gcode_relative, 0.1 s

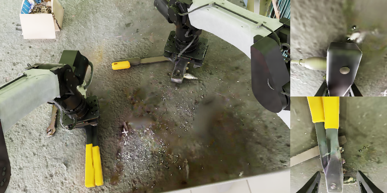R 458 -94 42, 10 4 -99, -49 -87 -8, 62. L 335 204 14, -2 0 -100, 4 -100 0, 32. Camera 3 -3 718, 48 5 -88, -15 -98 -14

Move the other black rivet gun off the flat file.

T1 G91 G1 X0.0 Y0.0 Z0.0 A0.0 B0.0 C0.0 S61.6
T2 G91 G1 X0.0 Y0.0 Z0.0 A0.0 B0.0 C0.0 S0.0
